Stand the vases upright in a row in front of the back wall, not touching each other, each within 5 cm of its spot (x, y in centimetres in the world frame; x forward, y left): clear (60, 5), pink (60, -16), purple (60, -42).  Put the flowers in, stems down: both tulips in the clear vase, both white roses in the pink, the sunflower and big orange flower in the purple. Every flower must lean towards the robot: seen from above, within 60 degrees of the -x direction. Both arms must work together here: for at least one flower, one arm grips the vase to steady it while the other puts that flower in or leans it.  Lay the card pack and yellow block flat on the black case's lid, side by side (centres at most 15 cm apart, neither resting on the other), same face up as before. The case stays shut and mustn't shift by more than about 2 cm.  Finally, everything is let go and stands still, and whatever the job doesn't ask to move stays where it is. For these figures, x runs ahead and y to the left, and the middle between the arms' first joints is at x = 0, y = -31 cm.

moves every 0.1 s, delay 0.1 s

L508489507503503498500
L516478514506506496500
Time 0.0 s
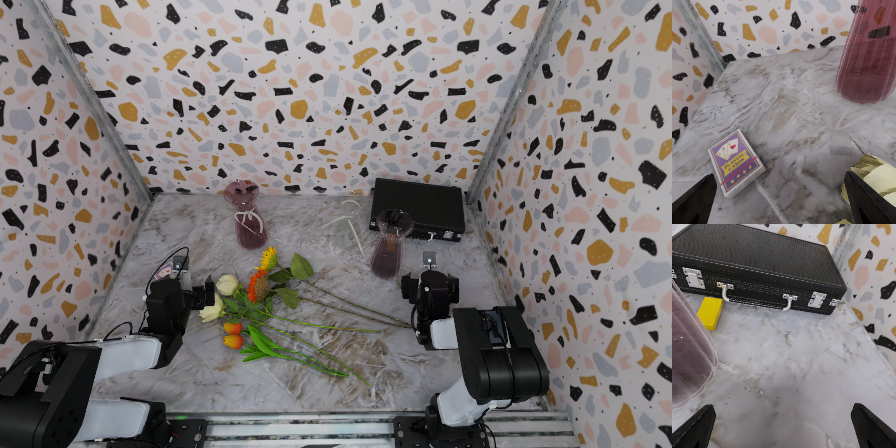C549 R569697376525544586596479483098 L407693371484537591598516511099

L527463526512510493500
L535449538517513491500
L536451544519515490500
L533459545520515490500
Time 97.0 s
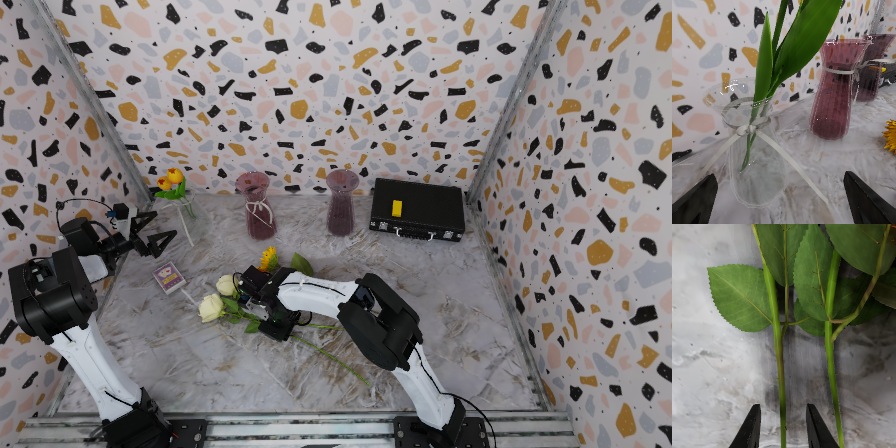C549 R468713342489599506543500590033 L384681408568509573573500432097

R503518498498500496468
R503515498498500496488
R503513498498500497500
R503513499498500497500
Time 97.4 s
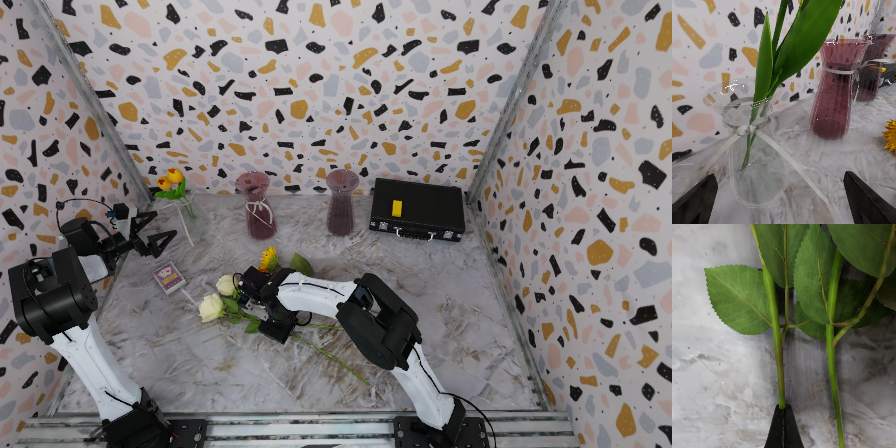C549 R468714342489599506543500590001 L384681408568509573573500432097

R503514499498500497500
R503514499498500497500
R507510486498500497500
R511507474498500497500
R516505463498501497500
R519503453497501496500
R517490461497501496500
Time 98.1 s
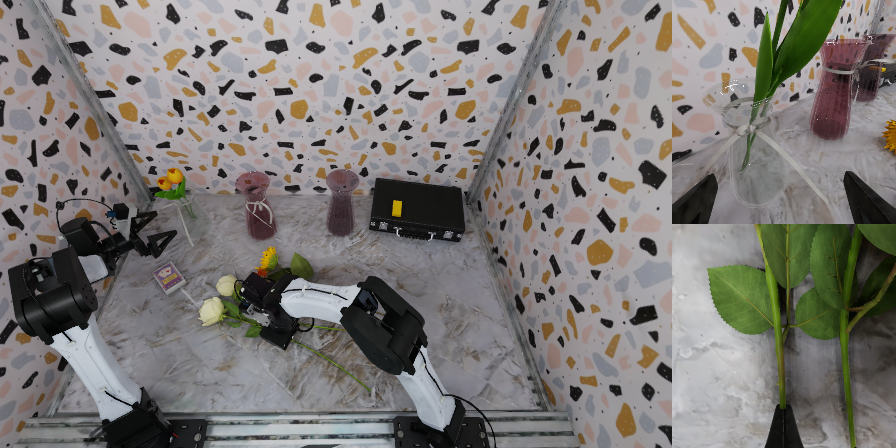C549 R469714337487599507543499590001 L384681408568509573573500432097

R514477473497501496500
R510460489503502501500
R506445498509503508500
R499433509515503514500
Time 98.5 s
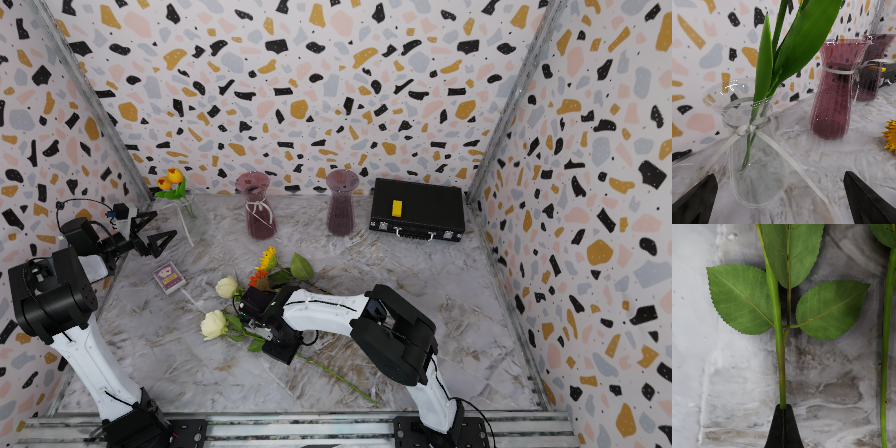C549 R472710329489599505542500591001 L384681408568509573573500432097

R495429516518502517500
R491432525520502518500
R490437531521503518500
R488438536522502519500
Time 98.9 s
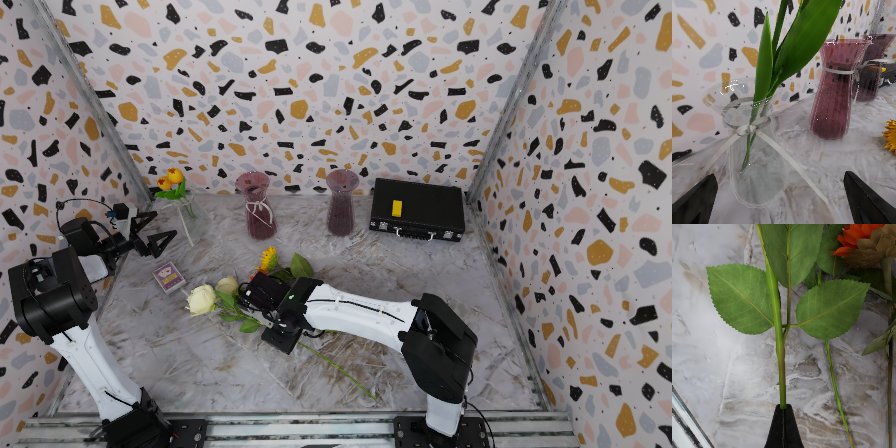C549 R470689332473594520544494590001 L384681408568509573573500432097

R487435542523502520500
R486432546523503521500
R484428547524503522500
R482422546525502523500
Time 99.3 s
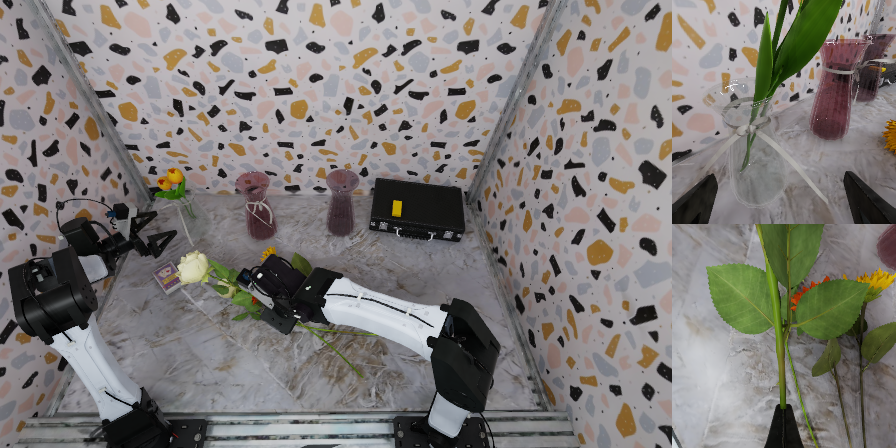C549 R468676342460584536547486587001 L384681408568509573573500432097

R484433535521501519500
R484427535521501520500
R484422536523501521500
R487432530519502518500
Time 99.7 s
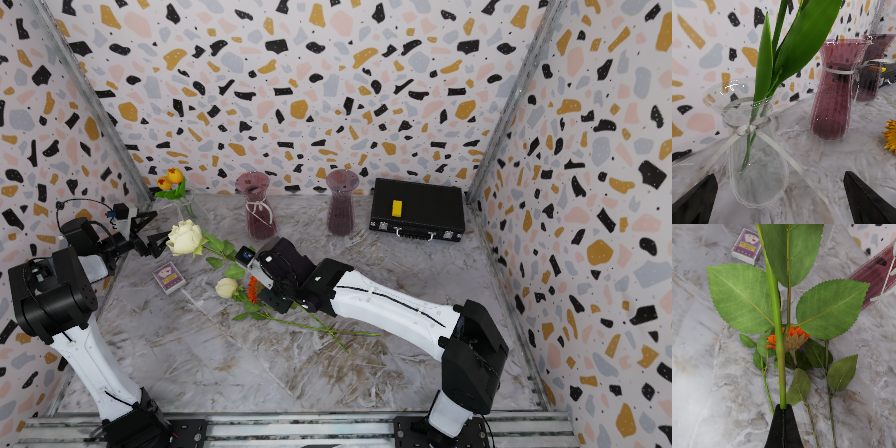C549 R464664351449572547550480584001 L384681408568509573573500432097

R487425532521502521500
R488419533522502522500
R491427527520502520500
R490419529521502522500
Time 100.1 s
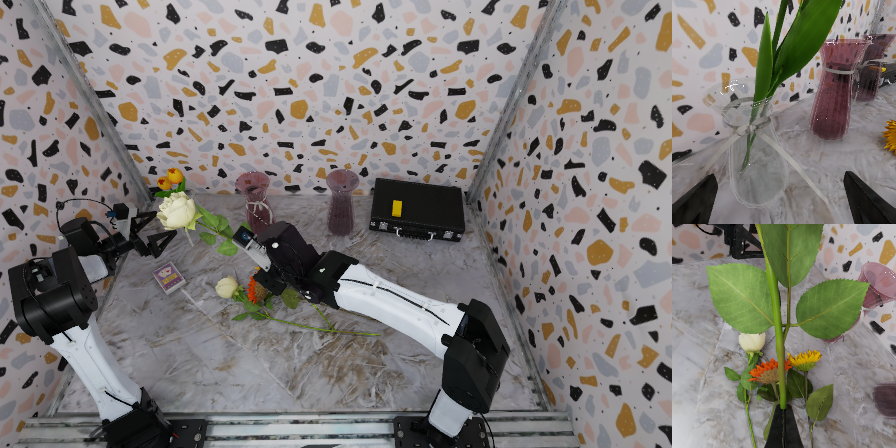C549 R461653359442558557553475581001 L384681408568509573573500432097

R489415529523501523500
R492425523520501520500
R492420526521502522500
R491421527522501522500
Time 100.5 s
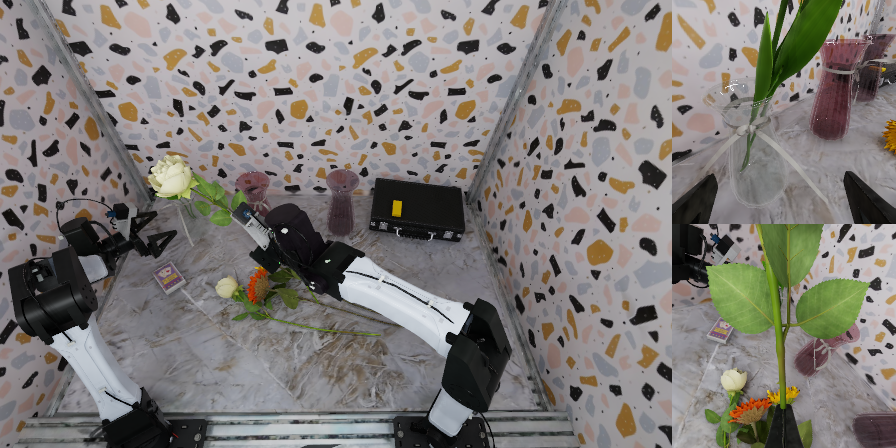C549 R459638366436541565558471576001 L384681408568509573573500432097

R492431522518501519500
R491428525520501520500
R490428527521501521500
R488421533523501523500
